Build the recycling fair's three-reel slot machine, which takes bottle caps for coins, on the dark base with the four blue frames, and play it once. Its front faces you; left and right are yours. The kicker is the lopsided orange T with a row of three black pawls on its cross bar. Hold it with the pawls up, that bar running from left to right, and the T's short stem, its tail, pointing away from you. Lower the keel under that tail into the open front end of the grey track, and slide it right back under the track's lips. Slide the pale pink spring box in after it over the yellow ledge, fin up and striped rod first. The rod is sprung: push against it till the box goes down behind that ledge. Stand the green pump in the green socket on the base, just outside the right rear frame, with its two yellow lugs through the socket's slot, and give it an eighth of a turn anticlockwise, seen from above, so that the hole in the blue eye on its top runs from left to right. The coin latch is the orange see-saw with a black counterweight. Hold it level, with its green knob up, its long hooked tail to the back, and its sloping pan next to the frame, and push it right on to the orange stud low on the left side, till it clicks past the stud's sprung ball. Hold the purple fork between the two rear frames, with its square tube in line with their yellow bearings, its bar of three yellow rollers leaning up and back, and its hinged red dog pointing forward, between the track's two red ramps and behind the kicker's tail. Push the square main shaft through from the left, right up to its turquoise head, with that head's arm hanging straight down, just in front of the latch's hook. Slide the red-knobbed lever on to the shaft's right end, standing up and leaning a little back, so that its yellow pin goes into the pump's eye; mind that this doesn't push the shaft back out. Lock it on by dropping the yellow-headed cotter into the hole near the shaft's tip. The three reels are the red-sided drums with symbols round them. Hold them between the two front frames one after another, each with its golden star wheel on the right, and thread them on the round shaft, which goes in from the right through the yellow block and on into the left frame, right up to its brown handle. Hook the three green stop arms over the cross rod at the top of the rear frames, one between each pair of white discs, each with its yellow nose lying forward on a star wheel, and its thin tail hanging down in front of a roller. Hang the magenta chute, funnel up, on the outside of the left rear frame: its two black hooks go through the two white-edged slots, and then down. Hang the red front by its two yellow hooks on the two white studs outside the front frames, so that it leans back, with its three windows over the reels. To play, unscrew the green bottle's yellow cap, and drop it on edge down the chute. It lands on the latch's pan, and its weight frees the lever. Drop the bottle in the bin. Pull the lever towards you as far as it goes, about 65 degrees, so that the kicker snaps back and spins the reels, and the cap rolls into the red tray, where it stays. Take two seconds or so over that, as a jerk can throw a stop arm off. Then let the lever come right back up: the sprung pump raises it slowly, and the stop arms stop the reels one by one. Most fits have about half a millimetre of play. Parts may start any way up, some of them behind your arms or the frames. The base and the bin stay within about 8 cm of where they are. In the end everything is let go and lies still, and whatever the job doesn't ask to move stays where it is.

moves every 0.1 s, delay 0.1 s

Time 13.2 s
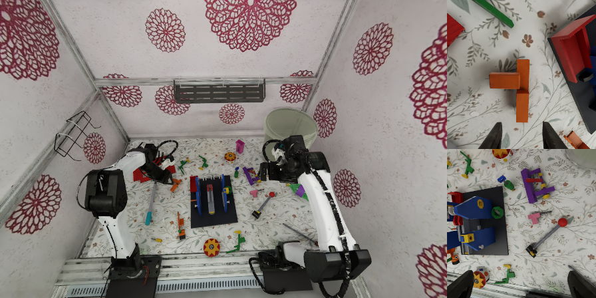C549 R549655343475589537597526504096 L431707366540592500583464458038

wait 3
L502505500
L504510500
L507516502500500499500
L508518505
L507517507
L505510508503499498500
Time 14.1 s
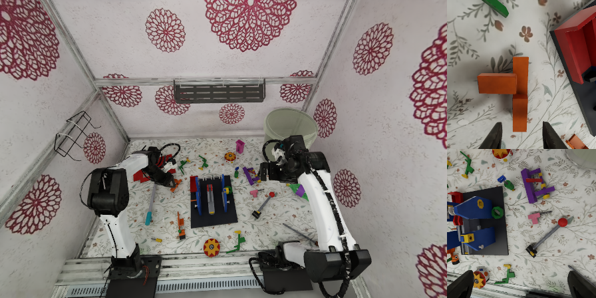C549 R549655343475589537597526504096 L433712364540591496583462458038

L505507509503499498500
L505506509503499499500
L505508507503499499500
L505509506
L504508506
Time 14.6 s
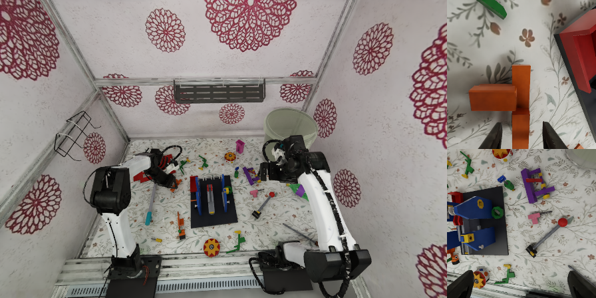C549 R549655343475589537597526504096 L435716364541591496582461458038

L504508507503499500500
L503506507503499500500
L502503507
L501501507
L500500507
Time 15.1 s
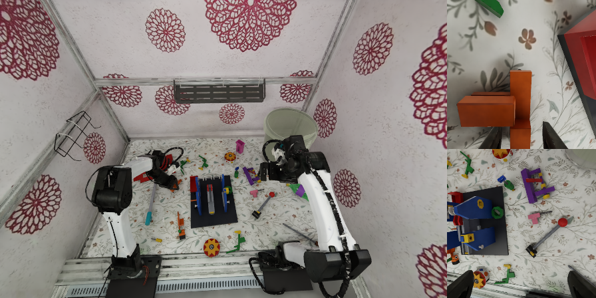C549 R549655343475589537597526504096 L436718365541591497582461458038

L500500506
L500500506
L500500505
L500500503
L499500502
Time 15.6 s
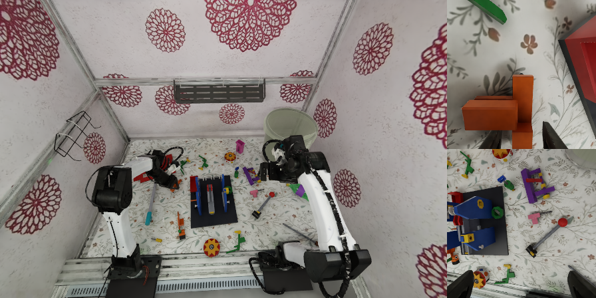C549 R549655343475589537597526504096 L436718366541591499582462458038

hold
hold
L499500500500500500462
L499500500500500500462
L499500500500500500484
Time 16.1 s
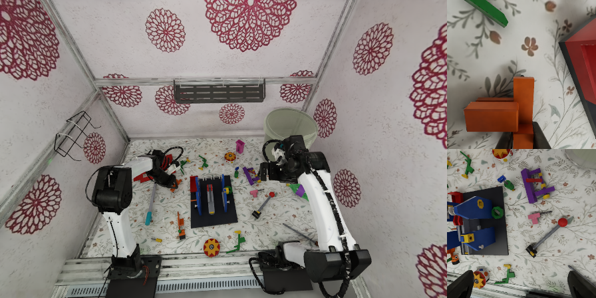C549 R549655343475589537597526504096 L436718366541591499582462458016

L500500500500500500486
L500500500500500500486
L500500500500500500486
L499498500
L498496500
L498488500
L499479500
L499467500
L499457502
L500461503
L500468501
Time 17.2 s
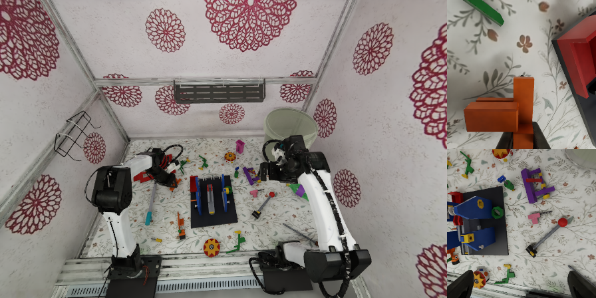C549 R549655343475589537597526504096 L436713366541591497583461459016

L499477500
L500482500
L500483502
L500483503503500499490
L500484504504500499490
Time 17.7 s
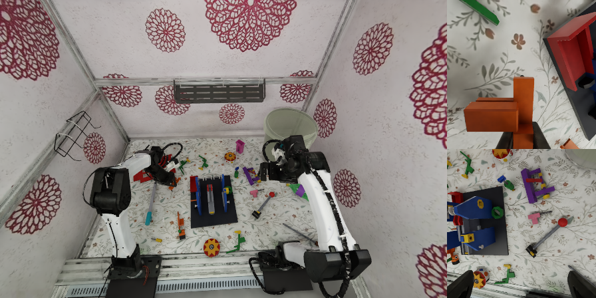C549 R549655343475589537597526504096 L436710365541591496583461459016

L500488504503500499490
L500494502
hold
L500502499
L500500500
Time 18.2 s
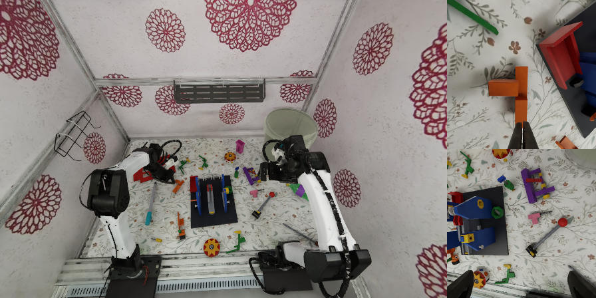C549 R549655343475589537597526504096 L436706366541591499582462458000

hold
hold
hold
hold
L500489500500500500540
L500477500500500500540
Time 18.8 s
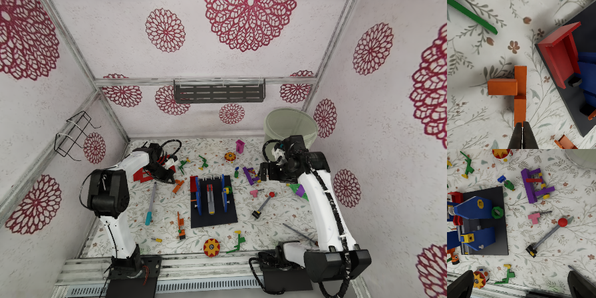C549 R549655343475589537597526504096 L436706366542591499582462458015

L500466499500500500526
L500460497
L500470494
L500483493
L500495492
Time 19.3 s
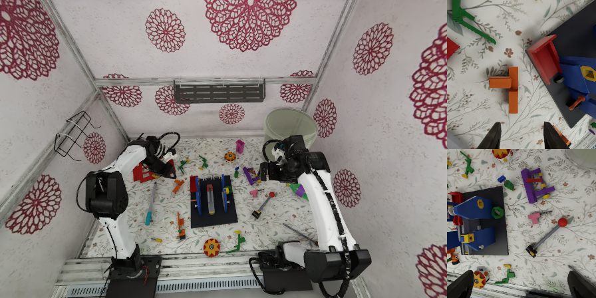C549 R549655343475589537597526504096 L436694368542591501582462457040

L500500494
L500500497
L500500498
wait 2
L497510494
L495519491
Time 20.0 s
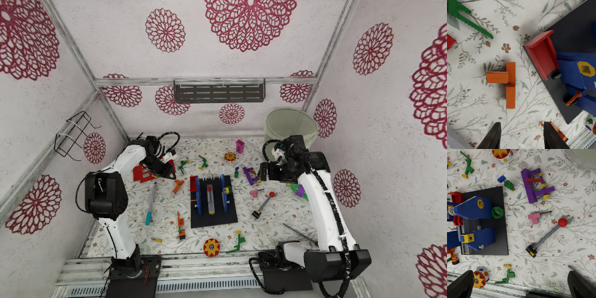C549 R549655343475589537597526504096 L436694366542591499582462458040

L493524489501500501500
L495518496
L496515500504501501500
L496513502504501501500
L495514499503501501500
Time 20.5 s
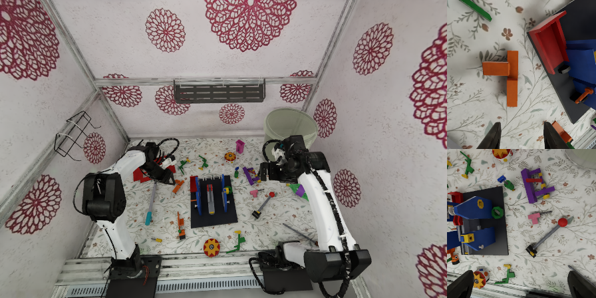C549 R549655343475589537597526504096 L435701362542591497582461459040

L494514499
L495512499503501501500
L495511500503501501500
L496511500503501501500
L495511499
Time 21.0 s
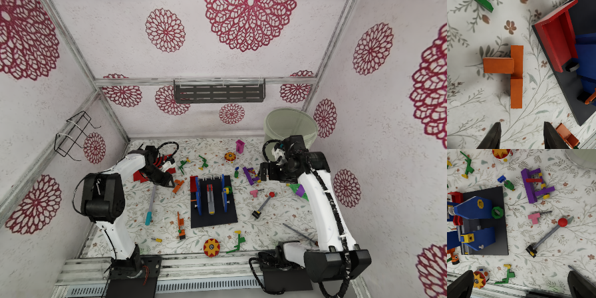C549 R549655343475589537597526504096 L434704360542591498582461458040

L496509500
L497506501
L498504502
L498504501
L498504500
